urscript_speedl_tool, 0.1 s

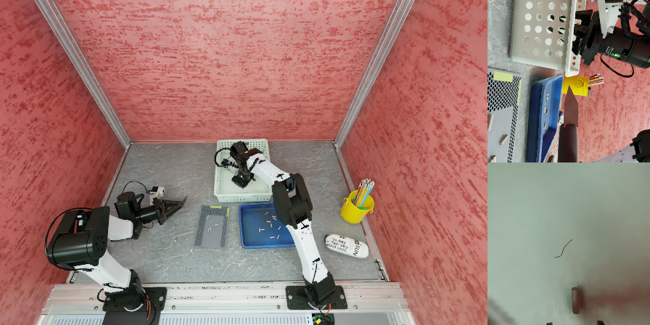R -9 851 589, -13 97 22, 56 -11 82, 25. L -251 785 434, 91 13 40, 11 -99 8, 10. Camera 888, 0 77 64, 100 0 0

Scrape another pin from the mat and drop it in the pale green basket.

speedl(in_tool([0.032, -0.068, -0.126, 0.11, -0.07, -0.39]), a=5) # right
rq_move(188) # right
speedl(in_tool([0.000, 0.000, 0.000, 0.01, 0.01, 0.03]), a=5) # left
rq_move(255) # left
